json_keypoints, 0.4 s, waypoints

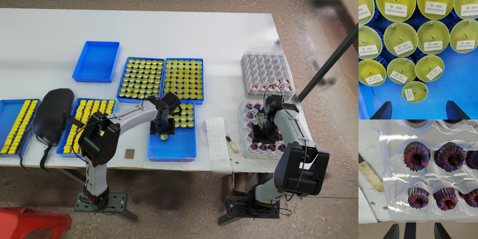R 255 -349 74, -2 1 -100, -4 -100 -1, 39. L 306 67 35, 7 -6 -100, 0 -100 6, 61. Camera -136 -14 913, 51 1 -86, 3 -100 0
{"right": {"points": [257.1, -350.0, 193.9, 256.2, -319.5, 74.1, 254.1, -378.6, 73.7]}, "left": {"points": [297.8, 74.1, 154.2, 305.8, 26.9, 37.0, 306.0, 107.5, 32.4]}}

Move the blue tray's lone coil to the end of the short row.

{"right": {"points": [256.8, -350.0, 194.0, 256.0, -320.1, 74.2, 254.0, -378.0, 73.8]}, "left": {"points": [304.5, 69.3, 116.4, 302.5, 30.0, -3.8, 303.2, 109.8, -3.4]}}
